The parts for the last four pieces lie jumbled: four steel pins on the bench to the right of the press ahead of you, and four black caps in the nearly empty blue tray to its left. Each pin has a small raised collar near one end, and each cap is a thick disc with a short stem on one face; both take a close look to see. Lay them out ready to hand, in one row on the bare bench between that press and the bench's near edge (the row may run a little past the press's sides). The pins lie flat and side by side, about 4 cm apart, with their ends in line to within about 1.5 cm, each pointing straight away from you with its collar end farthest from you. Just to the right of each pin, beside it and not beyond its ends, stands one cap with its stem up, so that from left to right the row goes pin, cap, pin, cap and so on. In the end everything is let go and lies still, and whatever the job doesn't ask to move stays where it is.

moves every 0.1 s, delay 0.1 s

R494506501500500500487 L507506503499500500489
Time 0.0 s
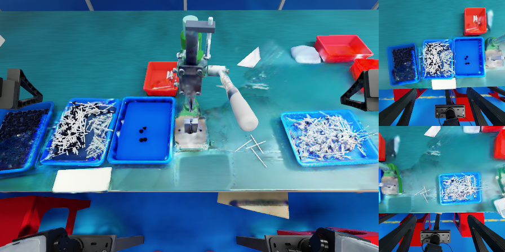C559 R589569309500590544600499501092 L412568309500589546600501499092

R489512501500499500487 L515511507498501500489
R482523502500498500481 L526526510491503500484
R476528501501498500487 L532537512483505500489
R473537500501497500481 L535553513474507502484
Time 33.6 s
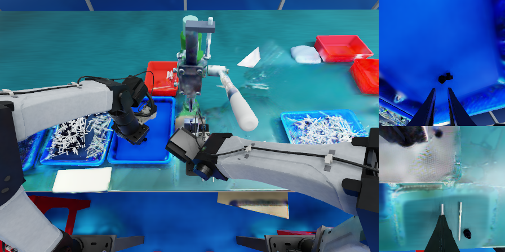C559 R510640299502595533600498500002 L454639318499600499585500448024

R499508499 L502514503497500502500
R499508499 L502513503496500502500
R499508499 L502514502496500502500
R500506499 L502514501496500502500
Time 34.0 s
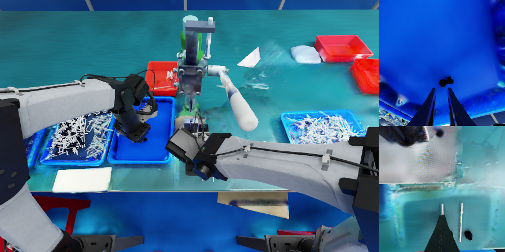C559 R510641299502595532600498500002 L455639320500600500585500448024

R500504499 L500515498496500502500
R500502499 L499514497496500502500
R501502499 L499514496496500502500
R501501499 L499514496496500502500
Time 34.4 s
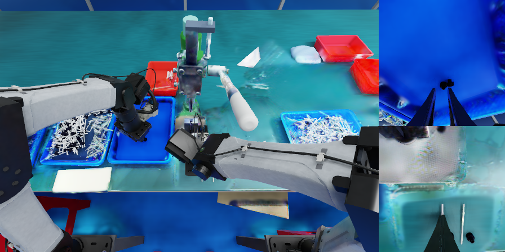C559 R509642299502595532600498500002 L455639321500600500585500448024

R501501499 L499514496496500502500
R502501499 L499511496496500502500
R502501500 L499506498
R502501499 L500502501
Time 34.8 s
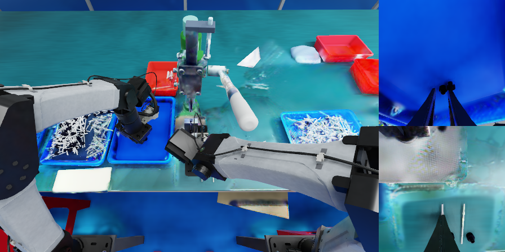C559 R509642299502595532600498501002 L455642320498600497585500448024

hold
hold
hold
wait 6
R501501500500501500514 L500501499500500500476
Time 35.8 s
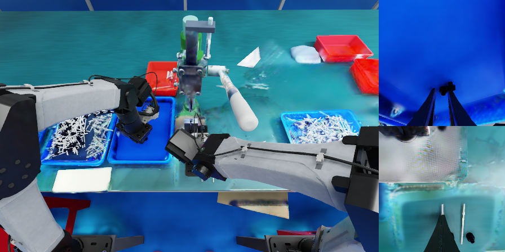C559 R509642299502595532600498501002 L455642320498600497585500448024

R501501500500501500513 L500501499500500500476
R501500500500500500509 L500501498500500500488
L500501498500500500488
L500501498500500500488
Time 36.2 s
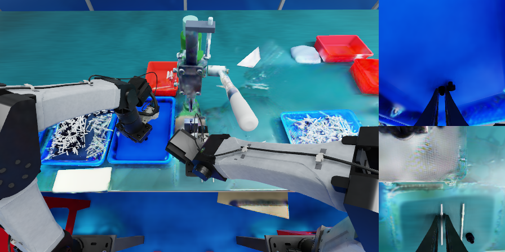C559 R510643299502595531600497501014 L455642320498600497585500448012

L500501498
R497489502502500503500 L500501498
R494479504504500506500 L500501498
R492467505506500509500 L499501498
R489456507508500512500 L499501498
R504461511507508509500 L501491501503500499490
R521472513504516505500 L502481504506500498490
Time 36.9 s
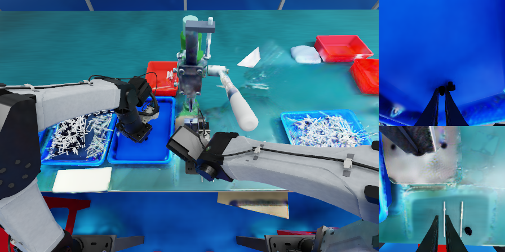C559 R508636300496593536600504501014 L455642320498600497585500448012

R546485518502530501500 L503469507509500497490
R564491524501541500500 L504458510512500495490
R572493527500548501508 L512458496511499495490
R572493527498550503508 L518465478507499497490
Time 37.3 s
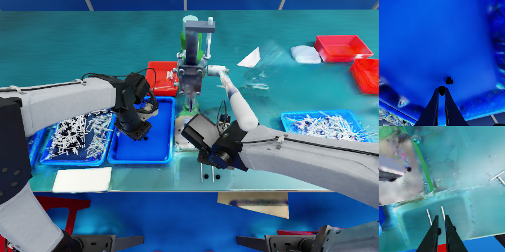C559 R522633305507594534596503472015 L456637321501600502585501448012

R571495526497550505508 L533475455502499498490
R569498525496550507505 L543480443
R556501521496546509507 L554483442500496498490
R544504519496542509505 L559484447500493498490
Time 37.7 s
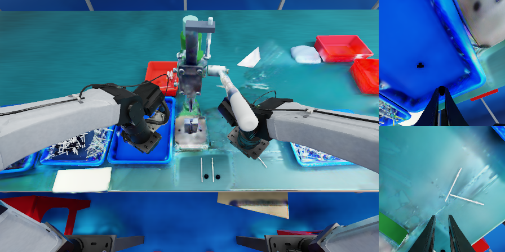C559 R548634313520596520567502426026 L468632306501600503583501444012

R523506515498530508500 L565489456500491498490
R510506511499521507500 L570492464500490497490
R501501508500512505500 L568501480501490497490
R497498507501506503500 L559511488499491498490
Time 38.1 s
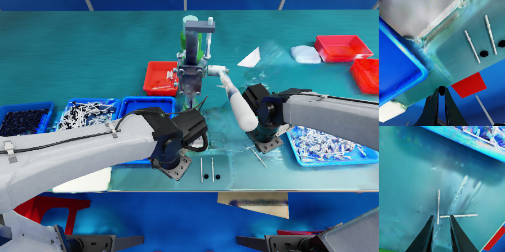C559 R559638315520598510541501409029 L490631289501600502583500444012

R497496508502503502500 L538514497499492498490
R498495508502502501500 L524512503500494497490
R498495508 L514502505501495497490
R498495508 L511496505501497497490
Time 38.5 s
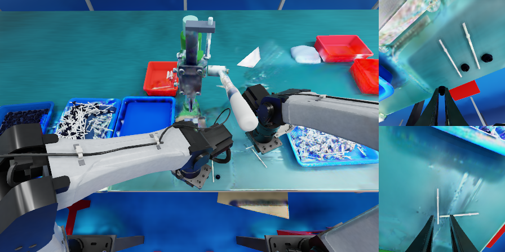C559 R558638315519598509538501408029 L500638286499600501586501449012

R499496507 L509494504501499497490
R500498504 L510493505501500497490
L510493505501500497490
L510493504501500497490
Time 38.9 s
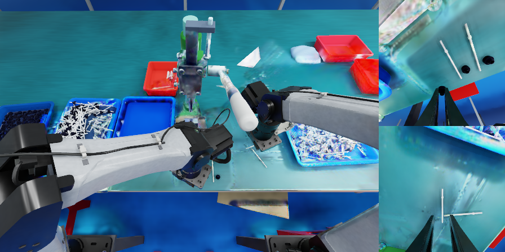C559 R558637317518598511537503407029 L501638287500600501587501451012

L506494503
L503497501
L502498501
hold
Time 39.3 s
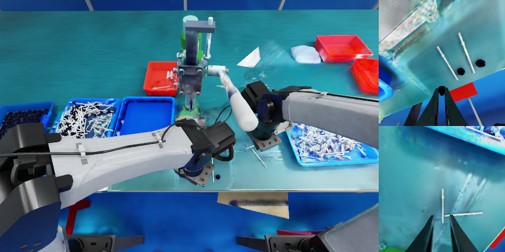C559 R558637317518598511537503407029 L502637288501600502587500451012

hold
hold
hold
R502504499498500500488 L500507496
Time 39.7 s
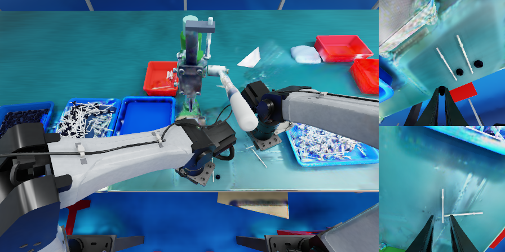C559 R558637317518598511537503407029 L503636288502600502587499451012

R504509498496499499488 L502512493498500502490
R503513498496499499493 L500516493498500503490
R501513498496499499500 L499518495498500503490
R500511498497498499500 L499514499499499502490
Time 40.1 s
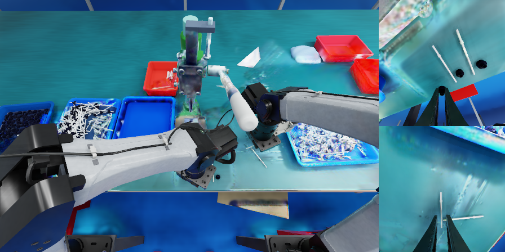C559 R559640317519598507536500407018 L503639286500600501587501450012

R499509500 L499512500
R499507501 L499510500
R498505502 L499507500
R499503501 L498505499
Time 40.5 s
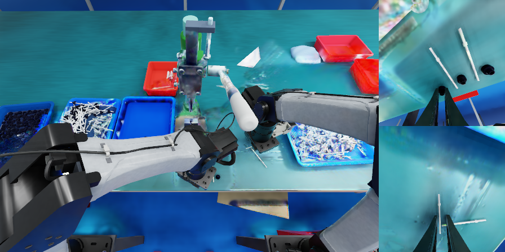C559 R559642316520598505536497407018 L504642287499600500587501451012

R499503500 L498504499
R499502500 L497504499
R499502500 L497504499
R499502500 L497504499
R499502500 L496504498
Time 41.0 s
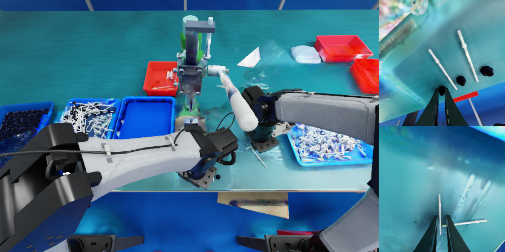C559 R559643316520598505536497407017 L504643287499600500587501451012

R499502500 L496504498
R500502498 L496503498
R500502498 L496503498
R500502497 L496503498
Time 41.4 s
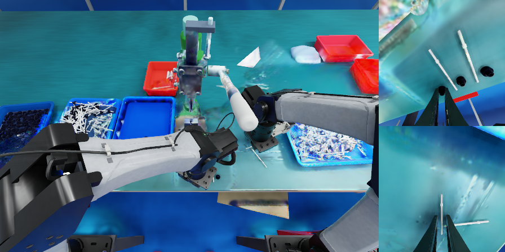C559 R559643317520598506537498407017 L504643287499600500587501451012

R500502498 L496503498
R501502498 L496503498
R501502498 L496503498
R501502498 L496503498
R500502498 L496503498
R500502498 L496503498
R501502498 L496503498
R501502498499501500483 L496503498499500502514
R501502498499501500483 L496503498499500502509
R501502496 L497503498499500502506
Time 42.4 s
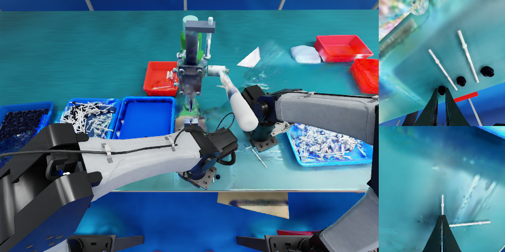C559 R558643318519598507538499407003 L504643287499600500587501451018

R501502496 L497503498
R501502496 L497503498
R501502496 L497503498
R501502497 L497503499
R501502497 L501492501501500498500
R500502497 L504482503503500495500
R500502497 L506470504505500492500
R501502497 L508457505507500489500
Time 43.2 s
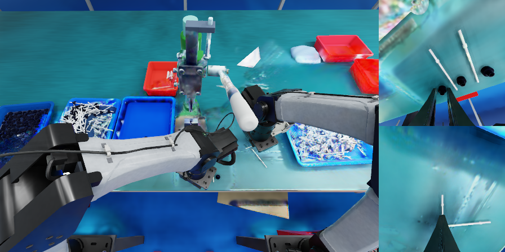C559 R558643318519598507538499407002 L504643287499600500587501451021

R500493500502500501499 L496455501505500490500
R499484503505500502499 L482457496502499493500
R497473506508500503499 L458467496498498498504
R496463510512500505499 L442473499495497500500
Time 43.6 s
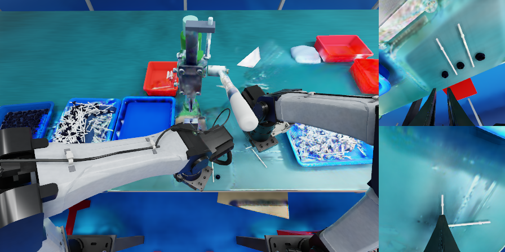C559 R558643317519598507538499407002 L499635284502600501588499452022

R486461503512492505499 L435476515494497501507
R478465493509483503499 L438477527494498500505
R462474478505471501499 L448482544494500500507
R447479470503463500499 L453485553494502500505
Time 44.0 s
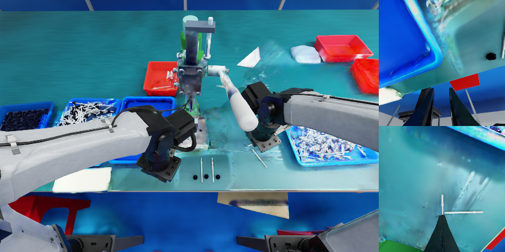C559 R555636315515598514546505411002 L475632288493599488592502460030

R439481468503461501499 L467489567495503499507
R436481471504461501499 L475495575496504499505
R435483475504463501499 L484500570497504499506
R433484478504463501499 L489502563499504500500
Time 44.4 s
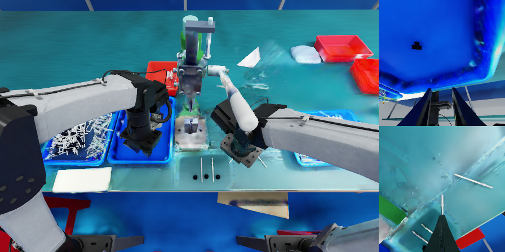C559 R535635303510598517578503438002 L462632306490596475593500465039

R429485485504464502499 L495502545502504499500
R425487490504464502499 L498502532504504499500
R431490494503466502499 L499496520504503499500
R437492496503468502499 L500492516505502498500
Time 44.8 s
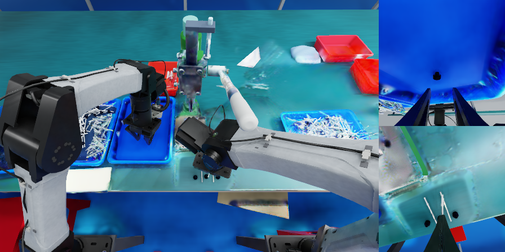C559 R514635295505598519596501472002 L460637317489595470593500463041

R454493500503476502499 L499489514505501498500
R467494503504482503499 L499489513505501498500
R478490506504489504499 L499489513505501498500
R481487507504493505499 L499489513505501498500
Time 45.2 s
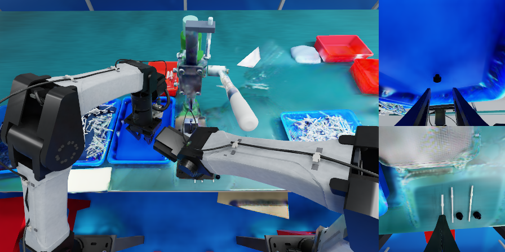C559 R504638292503598518600498495002 L460637318489595471593499462041

R483485507504496505499 L499491510504501499500
R483485507504497506499 L499493506503501499500
R483484507504498506499 L500494503
R483484507504498506499 L500495502
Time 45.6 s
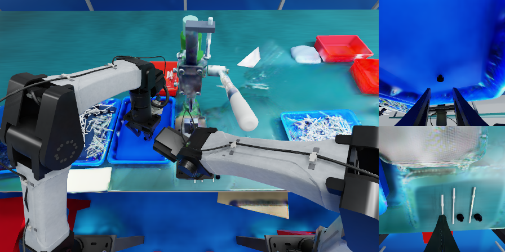C559 R503639293502598519600498498002 L460636320489596473592500462041

R486487506504498505499 L500495502
R492491504502499503499 L501495502
R497494502 L501495502
R498494502 L501496501
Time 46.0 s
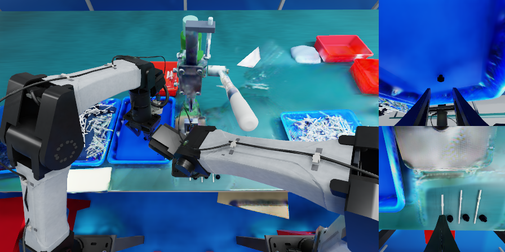C559 R500636294498598521600502500002 L460636320489596473592500461041

R500496500 L501496500
R501497500 L500496500
R501497500 L500497500
R501497500
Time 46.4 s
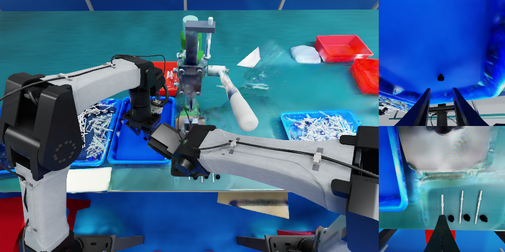C559 R499636294497598521600503500002 L460635321490596474592500461041

R501497500
R501497500
R500497500
R500497501
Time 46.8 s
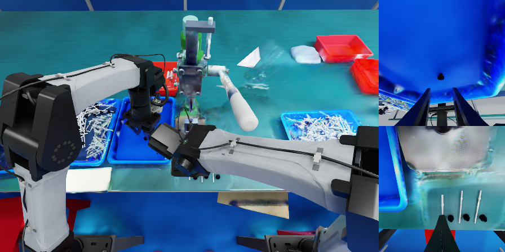C559 R499636294498598521600502500002 L460635321490596475592500461041

R500498501
R500498501
hold
hold
hold
